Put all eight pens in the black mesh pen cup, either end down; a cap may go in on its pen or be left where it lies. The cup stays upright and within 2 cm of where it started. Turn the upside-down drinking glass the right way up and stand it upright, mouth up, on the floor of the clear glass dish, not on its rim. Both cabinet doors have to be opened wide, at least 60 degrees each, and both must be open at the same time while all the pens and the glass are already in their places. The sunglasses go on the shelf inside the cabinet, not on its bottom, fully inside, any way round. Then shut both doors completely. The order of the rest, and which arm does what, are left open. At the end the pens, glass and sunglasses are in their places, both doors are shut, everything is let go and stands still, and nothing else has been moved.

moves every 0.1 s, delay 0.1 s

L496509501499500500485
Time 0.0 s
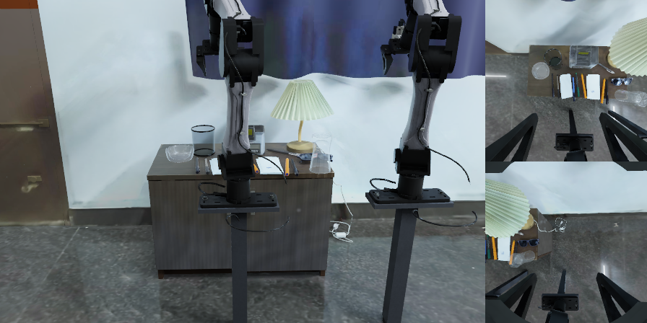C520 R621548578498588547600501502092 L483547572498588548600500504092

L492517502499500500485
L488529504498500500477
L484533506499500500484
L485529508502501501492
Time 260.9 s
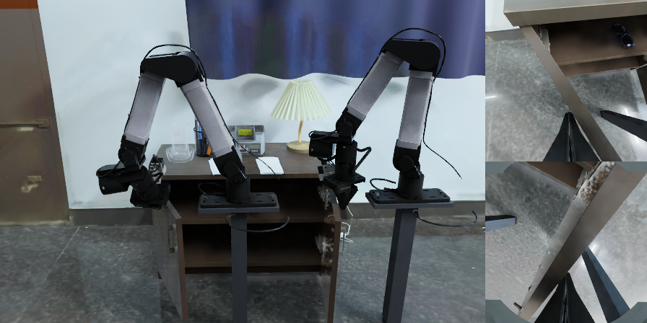C520 R570637525502600505591496541000 L440636530511577563599497486000

R450492526517504512500 L524497519
R449492529519504512500 L523498522500497503500
R459493525516503510500 L515497518500497505500
R456491529519502512500 L517498523501497503500
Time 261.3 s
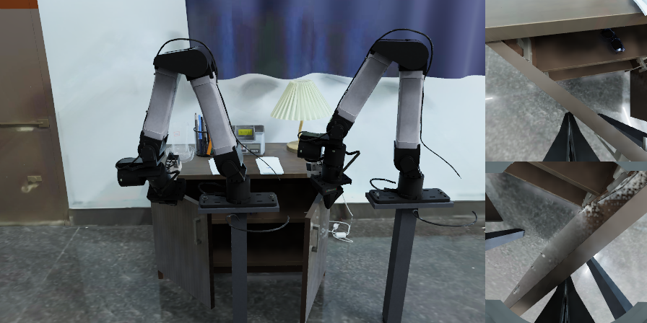C520 R560638529497599517592496539000 L450636536513577562599496484000

R454490533523502514500 L516500527501496503500
R461491529520502511500 L509499523501497505500
R458490535520502512500 L509500528501496504500
R454489541520502513500 L506502532501495505500
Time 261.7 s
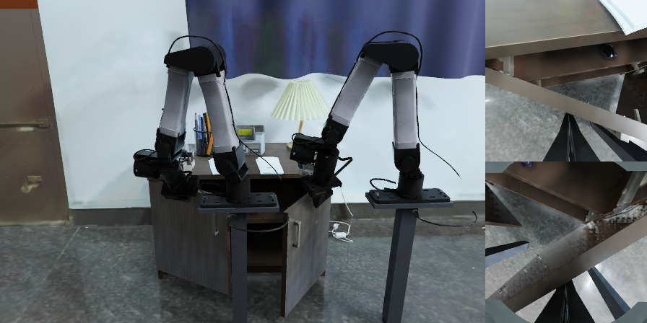C520 R553639533491595529592496539000 L458637543516577561598494483000

R460489536518502511500 L500500527501495506500
R459489541519501511500 L499500530502495506500
R460490547520501511500 L494500533503494507500
R467490541517501509500 L492500527502494508500
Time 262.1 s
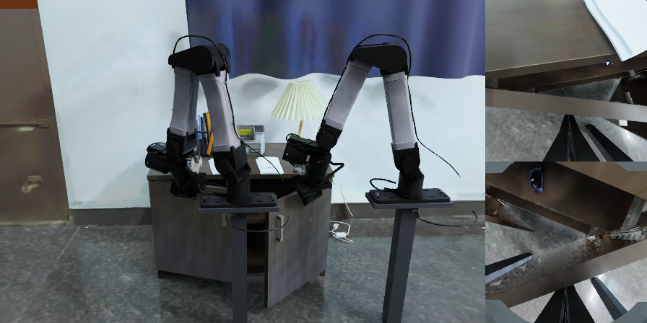C520 R545640540486591540592497539000 L464639551517578561598492482000

R467490546518501510500 L492500526505495506500
R467488549519501511500 L490500521506493505500
R471488545518501510500 L491500517505494505500
R473485545519501511500 L492497520506496506500
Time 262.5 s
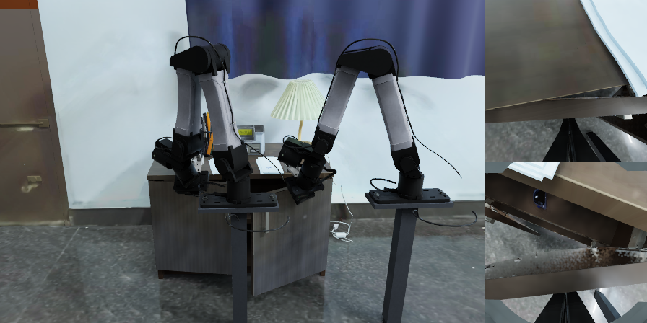C520 R541643547483586547592497539000 L465640557516576562598493484000

R474483543520501511500 L491496521508497506500
R478484538518501510500 L491496518507497506500
R482483536518502509500 L491495516507497506500
R485483534517502509500 L491493516506498506500
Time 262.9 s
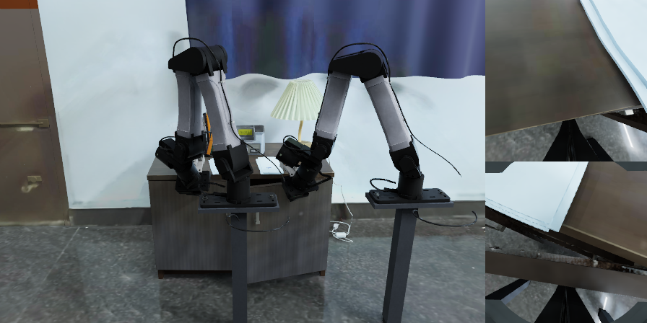C520 R537643554477580555592499540000 L465640561516575564599492485000

R488484532517503508500 L491493516506498506500
R493486527514503506500 L491493513505498506500
R494486525513503505500 L490494512505498506500
R496487525512503504500 L490493511505498507500
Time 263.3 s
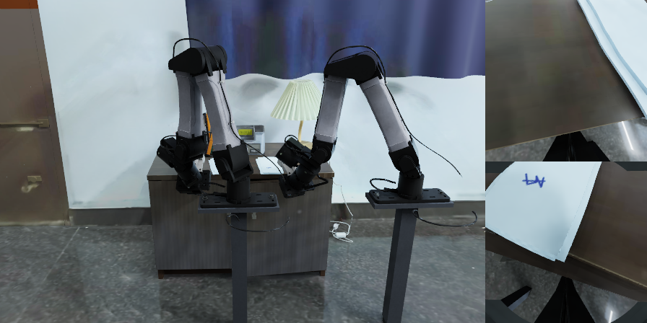C520 R534642559473574562591500541000 L465640563515574565599492486000

R497489526511504504500 L490493512505499507500
R498489524510504503500 L490493512505499508500
R499489523509504503500 L490493512505499508500
R499489521508504502500 L489492512505499508500
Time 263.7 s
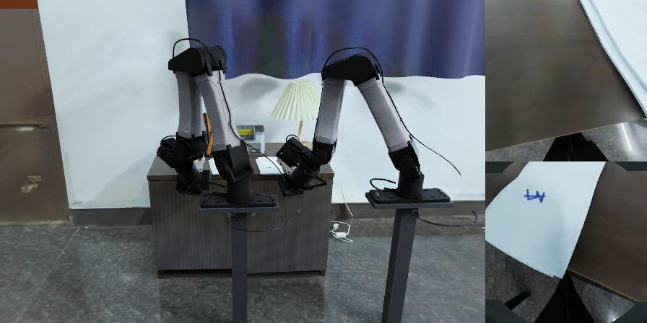C520 R533642561471571564591500541000 L465641563516574565599491487000

R499490520508504502500 L489492512506499508500
R500490518507503502500 L489491512506500508500
R499490517507503502500 L489491512506500508500
R499490516507503502500 L489491512506500507500
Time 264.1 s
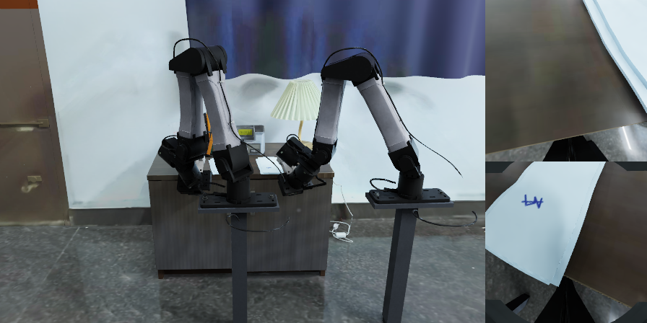C520 R533641563471570565591500541000 L466641563514575564599492488000

R499490516507504502500 L488490512507500507500
R499491515506504502500 L489490511507501507500
R499490515506504503500 L489490511507501507500
R499490515506504503500 L488490512507501507500
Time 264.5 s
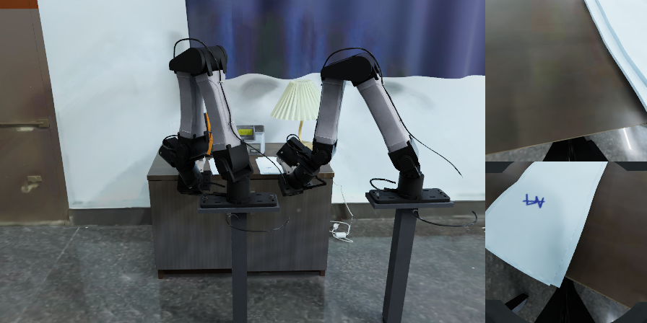C520 R533641563471570565591499542000 L466641563514575564599492488000

R499490515506505503500 L489490511507501506500
R499490515506505503500 L489490511506501506500
R500488508506505503500 L489488505506501506500
R500485501506505503500 L489486498506501506500
R501477489505505503515 L489477486506501504536
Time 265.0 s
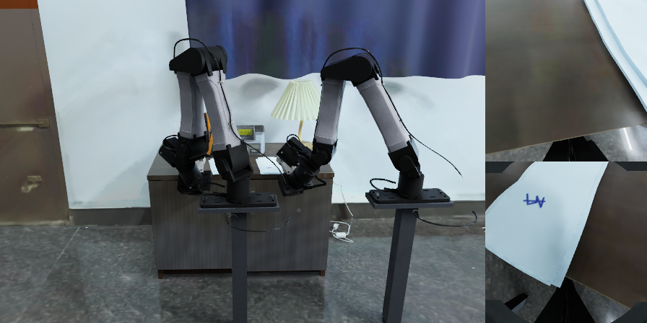C520 R533641563471570565591499542000 L465641563514575564599493488000

R501468477504506503515 L491469475506502502536
R503450470501506502540 L495457470505502499540
R506438468498507501532 L503450471505503495537
R519434477495507497540 L503442479506504493536
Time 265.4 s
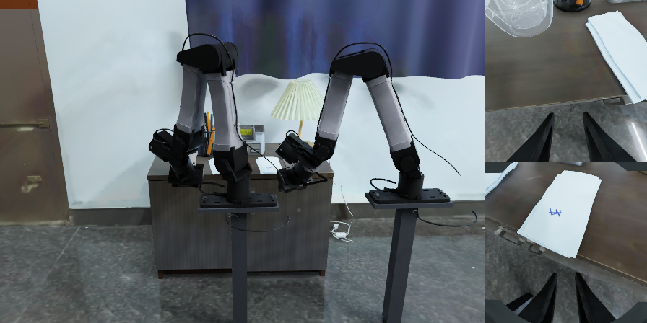C520 R532632557470566568592501540036 L458630558506570572599501490052

R527435485492506494536 L500437485506504492518
R536438494490503490523 L499437488506504492505
R542441499489500488507 L499437488507504492500
R540454501488498488500 L503449489506503491500
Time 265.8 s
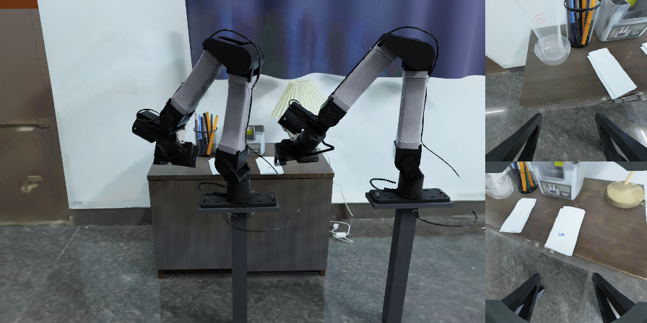C520 R535608554471568567593505535080 L450609556505563578599506489079

R536467499489495488500 L507460491505503491500
R525486493490494489500 L513477493502503492500
R516496489492494491500 L514487493501502493500
R508498489494495494500 L512492493500501495500
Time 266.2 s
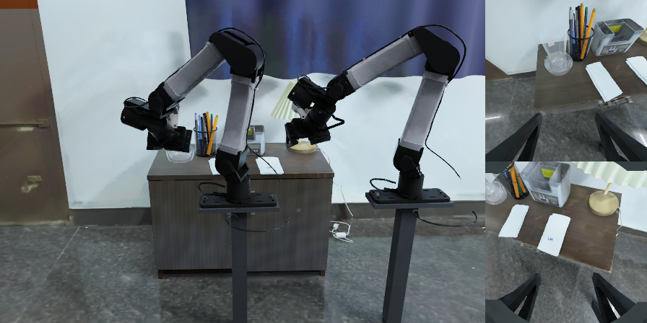C520 R543598556476574563594501534080 L448599555509559580599503487079

R504494491496496497500 L508493494500500496500
R501492494497497499500 L506492494
R500491494498497500500 L505492495
R499491495498498501500 L505493496
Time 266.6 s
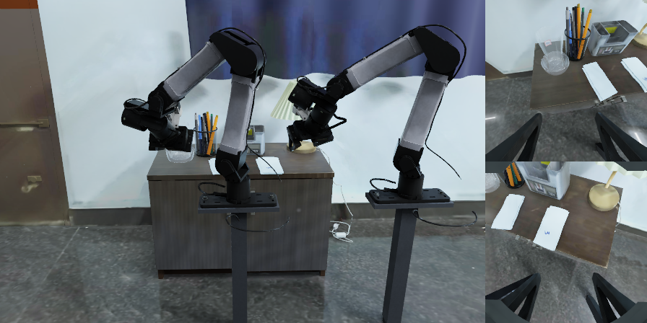C520 R545599555478577560593498536080 L450598555511559580599500486079

R500494496 L505495498
R500497498 L504498498
L502500499
hold
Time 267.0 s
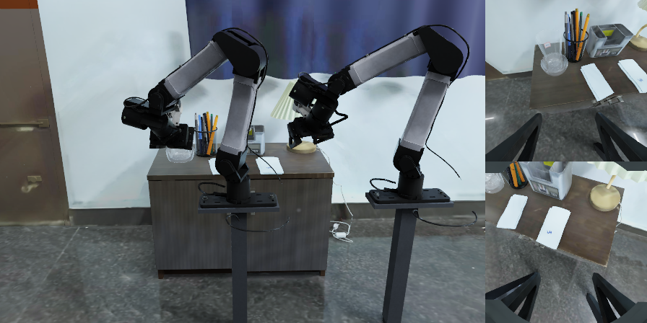C520 R545597554477578558593499537080 L451596554512559580599499486079

hold
hold
hold
hold
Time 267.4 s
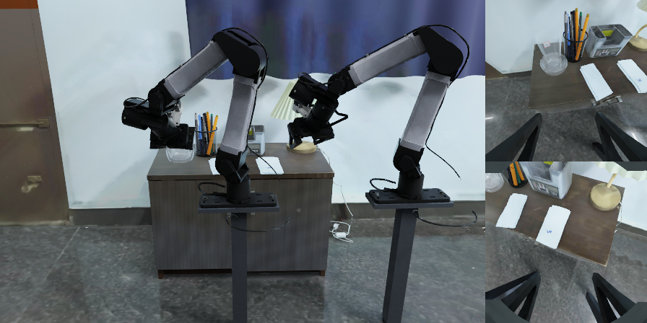C520 R545597554477578558593499538080 L451596554512559580599499486079

hold
hold
hold
hold
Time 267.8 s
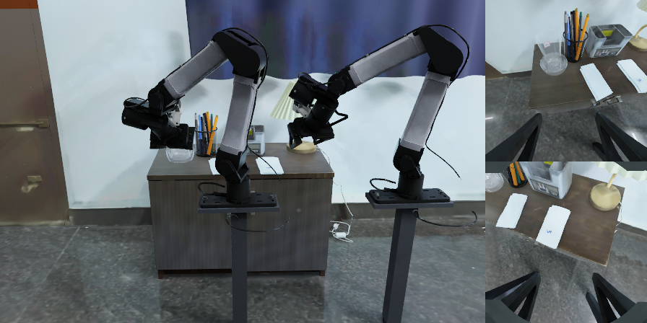C520 R545597554477578558593499538080 L451596554512559580599499486079

hold
hold
hold
hold
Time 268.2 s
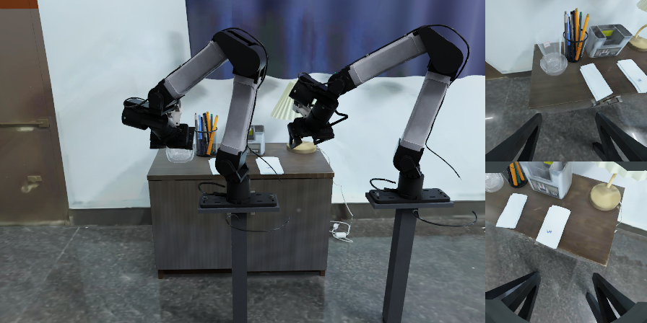C520 R545597554477578558593499538080 L451596554512559580599499486079

hold
hold
hold
hold
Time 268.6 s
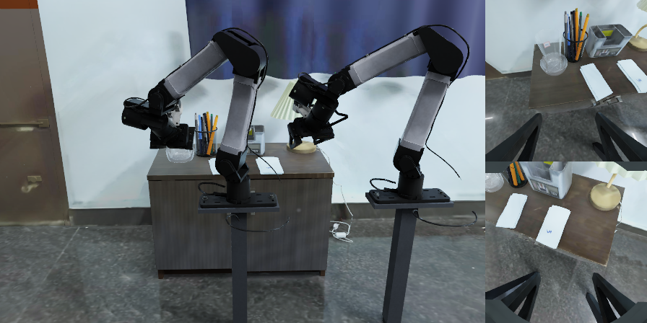C520 R545597554477578558593499538080 L451596554512559580599499486079

done
